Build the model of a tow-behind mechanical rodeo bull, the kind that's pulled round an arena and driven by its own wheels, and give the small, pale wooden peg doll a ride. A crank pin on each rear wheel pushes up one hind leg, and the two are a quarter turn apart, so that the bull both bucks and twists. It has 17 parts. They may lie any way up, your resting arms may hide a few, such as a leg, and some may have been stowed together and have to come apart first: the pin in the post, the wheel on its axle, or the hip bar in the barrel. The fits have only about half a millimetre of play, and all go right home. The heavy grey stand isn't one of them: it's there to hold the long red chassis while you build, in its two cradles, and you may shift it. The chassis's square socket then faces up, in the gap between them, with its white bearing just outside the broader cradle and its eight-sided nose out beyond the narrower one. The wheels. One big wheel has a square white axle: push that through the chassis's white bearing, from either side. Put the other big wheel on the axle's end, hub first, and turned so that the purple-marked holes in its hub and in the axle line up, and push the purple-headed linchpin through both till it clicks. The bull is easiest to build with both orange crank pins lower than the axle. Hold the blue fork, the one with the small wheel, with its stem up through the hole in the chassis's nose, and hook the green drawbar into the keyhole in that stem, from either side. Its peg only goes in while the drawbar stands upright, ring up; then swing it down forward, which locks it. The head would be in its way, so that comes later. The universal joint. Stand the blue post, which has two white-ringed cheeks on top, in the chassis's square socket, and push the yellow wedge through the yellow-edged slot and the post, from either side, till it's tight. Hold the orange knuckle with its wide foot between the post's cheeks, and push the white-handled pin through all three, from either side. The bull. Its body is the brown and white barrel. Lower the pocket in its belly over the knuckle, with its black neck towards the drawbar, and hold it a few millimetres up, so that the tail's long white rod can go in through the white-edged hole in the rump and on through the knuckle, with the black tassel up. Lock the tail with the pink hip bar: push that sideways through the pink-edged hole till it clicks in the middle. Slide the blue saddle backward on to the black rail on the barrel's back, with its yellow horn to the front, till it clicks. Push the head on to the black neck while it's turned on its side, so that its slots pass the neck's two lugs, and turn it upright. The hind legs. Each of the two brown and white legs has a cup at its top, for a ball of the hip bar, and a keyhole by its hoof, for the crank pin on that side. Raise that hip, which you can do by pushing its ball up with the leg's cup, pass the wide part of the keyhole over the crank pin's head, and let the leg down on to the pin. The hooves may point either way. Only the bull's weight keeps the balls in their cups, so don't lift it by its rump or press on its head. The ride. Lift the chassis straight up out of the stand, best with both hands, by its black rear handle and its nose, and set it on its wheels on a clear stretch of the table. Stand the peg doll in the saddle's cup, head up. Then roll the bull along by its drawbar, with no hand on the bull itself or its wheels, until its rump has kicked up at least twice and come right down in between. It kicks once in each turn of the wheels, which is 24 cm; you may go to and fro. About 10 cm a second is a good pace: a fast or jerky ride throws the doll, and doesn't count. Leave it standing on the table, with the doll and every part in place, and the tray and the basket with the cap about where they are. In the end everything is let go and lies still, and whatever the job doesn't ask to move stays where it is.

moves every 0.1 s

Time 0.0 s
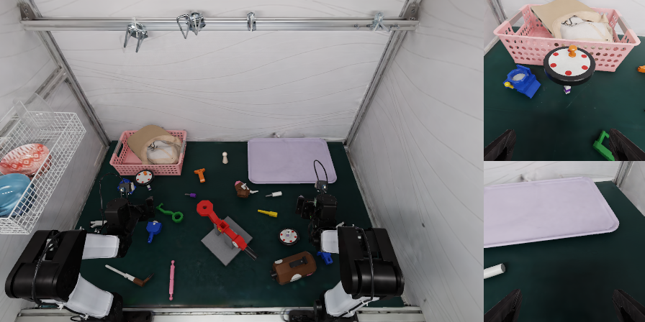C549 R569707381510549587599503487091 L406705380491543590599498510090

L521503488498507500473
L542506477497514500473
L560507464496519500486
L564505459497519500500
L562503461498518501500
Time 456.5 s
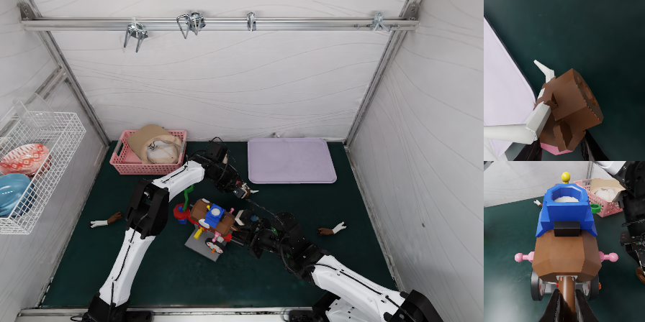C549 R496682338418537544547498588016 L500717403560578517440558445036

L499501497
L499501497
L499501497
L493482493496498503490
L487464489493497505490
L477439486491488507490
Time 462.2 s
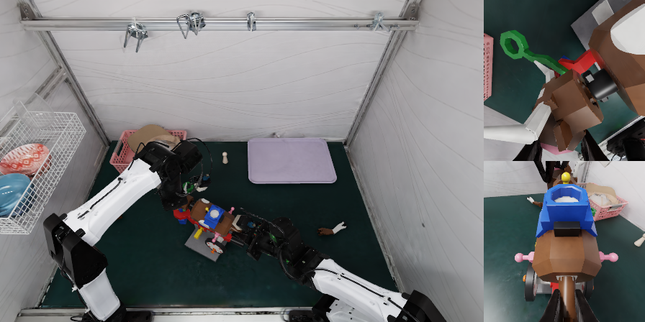C549 R496682338422536550549485586016 L448672356485597519541524412036

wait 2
L501501501
L503501502501499499490
L505501500500500499490
L506501497499500498490
L505500498500500499490
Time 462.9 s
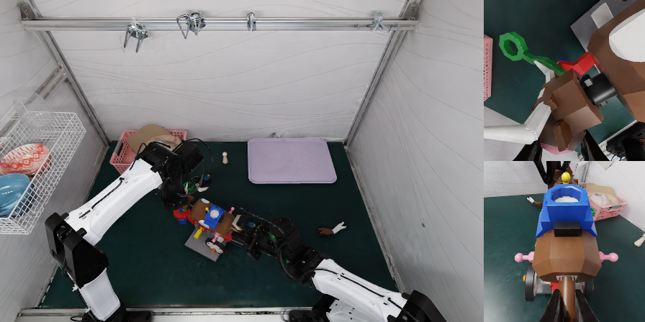C549 R496682338422536550549485586016 L449673356485597519541523412036

L504500500502500500490
L505500500
L506501500
R499499500 L508501499502500499490
R499497500501499501490 L509502498
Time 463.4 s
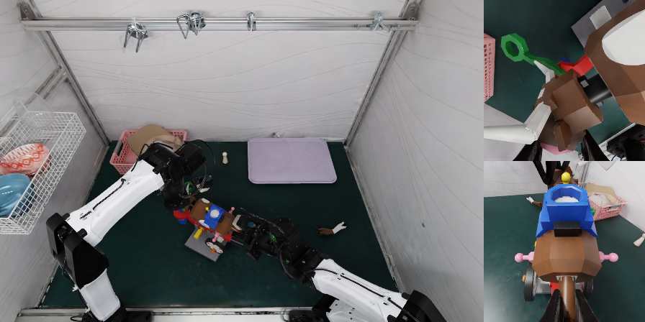C549 R496682338422536551549485586016 L450672356483596521540526412036

R499497500 L511503497502501497490
R498496500 L512503497501501497490
R498497500 L512504495500501496490
R498497499 L512503494498500495490
R498498499 L508503495499500496490
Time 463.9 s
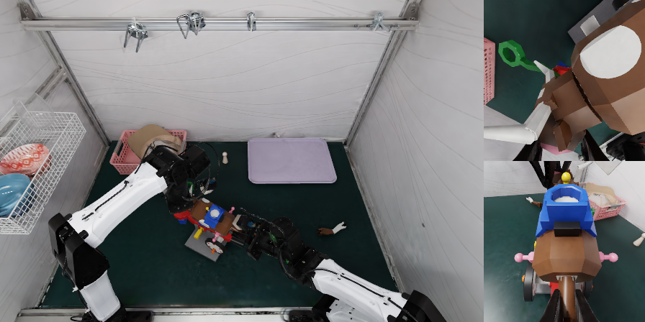C549 R496682338422536551549485586016 L453673355484596522539526412036

R499498499 L505502497499501497490
R499498499 L504502497
R499498499 L504502498
R499498499 L504502498
R498498499 L504502498
R499498499 L504502498
R499498500 L504501498
R498497500 L503501498
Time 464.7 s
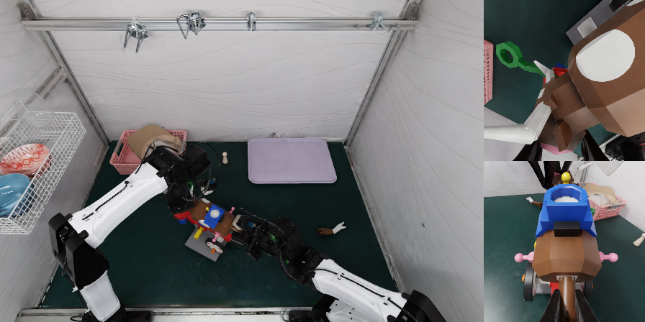C549 R496683338422536551549485586016 L453673354484596521539526412036

R498497499 L503501499
R498497499 L503500499
R498497499 L503500499
R498498499 L503500499
R498497499 L503500499
R498497500 L503500499
R498498500 L503500499
R498498500 L502500499
R498498500 L502500499
R498498499499499501490 L503500503504501498490
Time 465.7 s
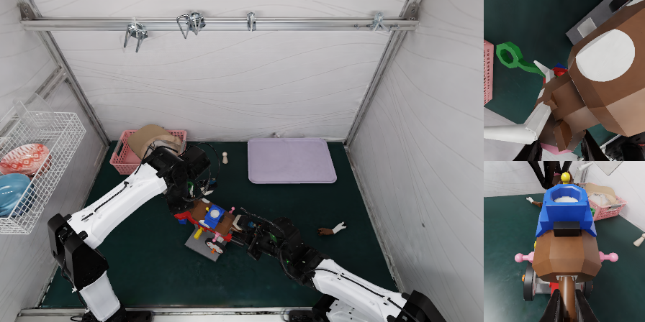C549 R496683338422536551549485586016 L453673354485596522539526412036

R498498499 L504499508509503497490
R498498498497498502490 L507499511514504494490
R499499498496498502490 L509498513519504491490
R498499498495498502490 L511497515524504488490
R498499498494498503490 L512495516527505487490
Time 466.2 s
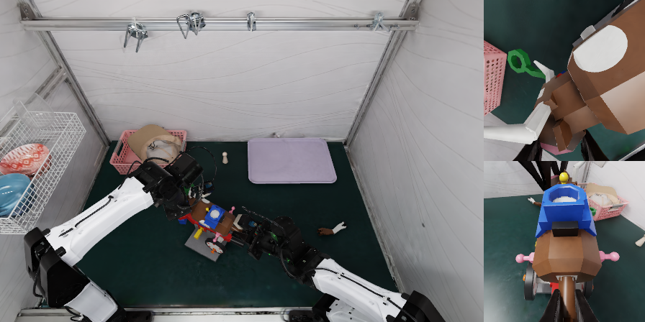C549 R497683338421536549548487587016 L453674354495593537539536415036

R497499497493498503490 L513492518530505485490
R497499498492498503490 L514490519533506484490
R497498497492498503490 L513488518534506483490
R497498497492498503490 L513486517534506483490
R497498498492498503490 L513484517534506483490
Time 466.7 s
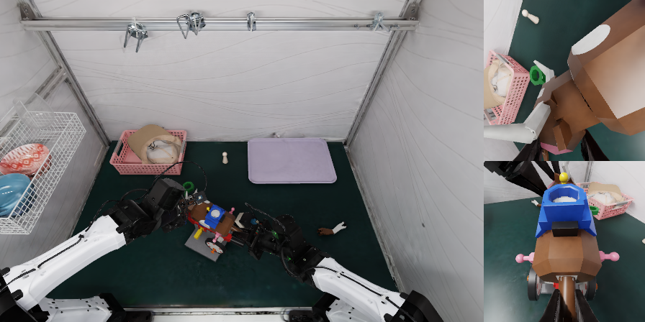C549 R497683338419536546547493588016 L453676355514574565542556428036

R497498498492498503490 L512481516535506483490
R497497498492498503490 L511479515535506482490
R497497498491498503490 L511476514535506482490
R497497498492498503490 L511475512534507482490
R497496499492498502490 L510473510534507482490
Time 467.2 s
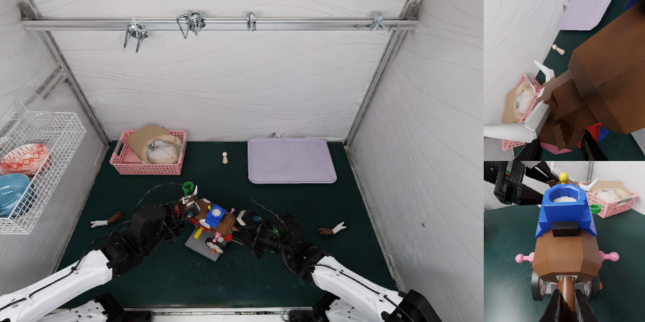C549 R497683338417535543546501589016 L453678356530543585548570447036

R497496499493498502490 L509473508532507482490
R497496499493498502490 L507473506530507483490
R498496499493499502490 L506473505527506485490
R498496499494499501490 L506473504525506486490
R498496500495499501490 L505478503520505488490
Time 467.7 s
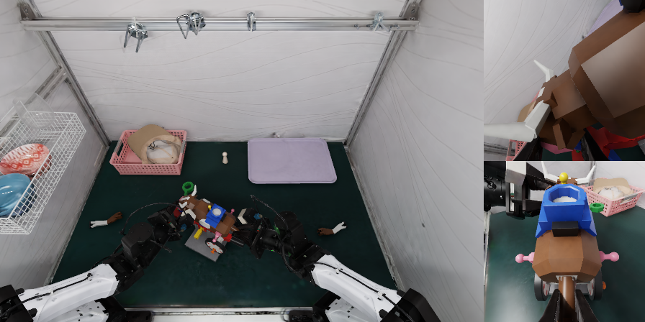C549 R497683338416535541545505589016 L454679357539517591555575462036

R498496500495499501490 L504483502516504490490
R498496501496499500490 L502489502510502494490
R499496501 L502496501505502497490
R499497501 L502499501501501499490
R500497501 L502502501
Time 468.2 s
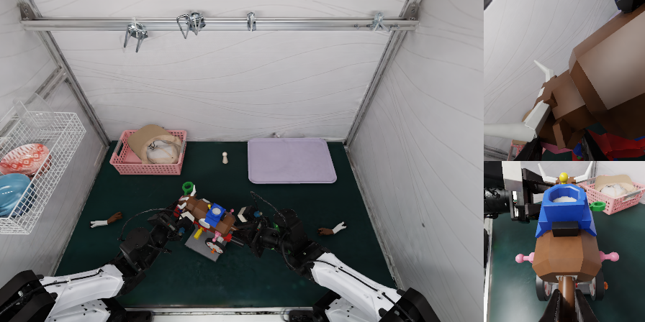C549 R496682338415536539545509589016 L454679358540507591558575468036

R500497501 L501502501
R499498501 L501501501
R499498501
R499498501 L502501501
R500498501 L502501500
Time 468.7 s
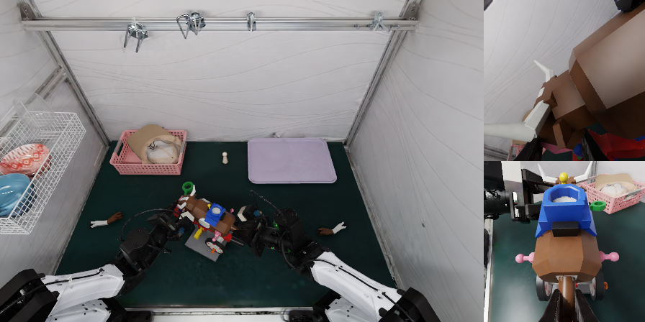C549 R496682338415537538544509589016 L453679358540507591558575468036

L502501500
L502501500
L502501500
hold
hold
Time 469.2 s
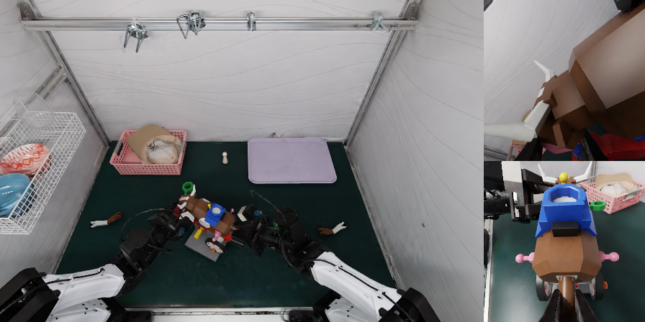C549 R496682338415537538545510589016 L454680358541507591559575468036

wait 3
R500498502501506500490 L505500499499505500490
R500498503501511500490 L509499499500510501490
R501498502501516500490 L512498500500514501490
R503499502501519500490 L515498500501517501490
R505500502501522501490 L518498500501520502490
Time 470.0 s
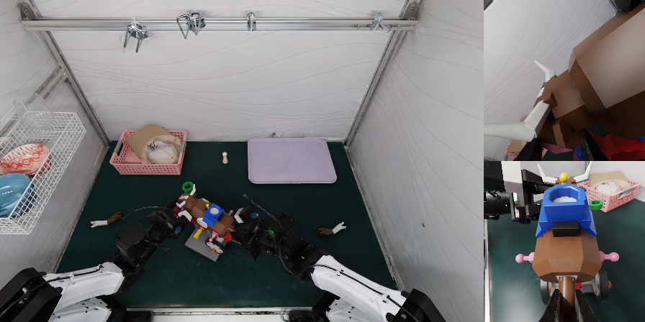C549 R494682336419538545552510585016 L453680360547507588557574464036

R507501502501525501490 L520497499501522502490
R507501501502527501490 L520497499501524503490
R507500502501529502490 L521497499501525503490
R507499502501530503490 L521497499502525503490
R507498501502531504490 L521497498502526503490
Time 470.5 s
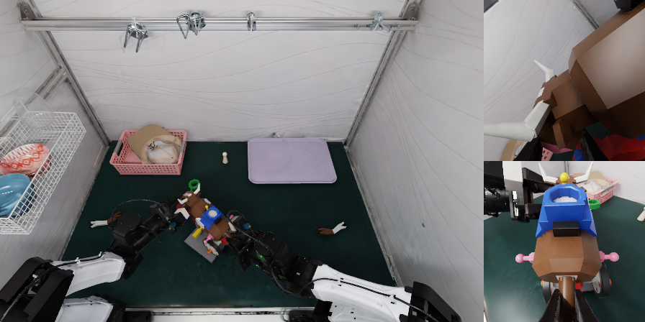C549 R492682332429539559566508574016 L455680363563508577548574453036

R505498501502530504490 L520498498502525503490
R503497502502530504490 L518499499501524503490
R501497502502528504490 L516499499501522502490
R501497502502527503490 L515500499501522502490
R501497502502525503490 L515500499500520502490
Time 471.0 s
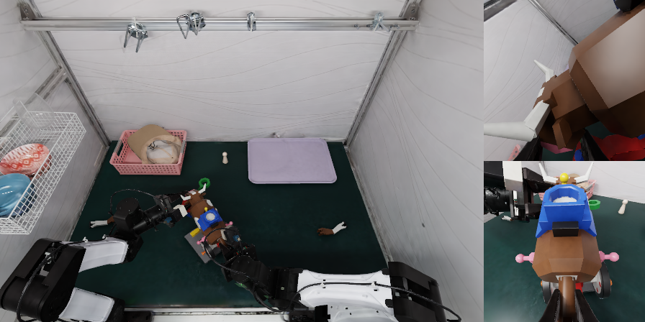C549 R487682327446538575583508556016 L459680366581509558534574442036

R501498501502523502490 L514500499500519502490
R501498501502521501490 L513501498500517502490
R502498501503519501490 L513501498500515501490
R502499501503516500490 L511500498500513501490
R503499501503514500490 L511500499500511501490
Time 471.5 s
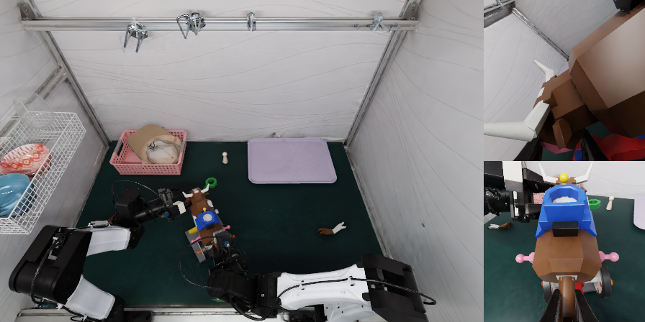C549 R482682325458538582590510542016 L462680368589509545524574437035

R502498501503510500490 L508500500500507501490
R501497500503505500490 L506499501501503501490
R503498501503504499490 L505499500
R503498501503503499490 L505499500
R503498501503504499490 L505499500
R503498501503504499490 L505499500
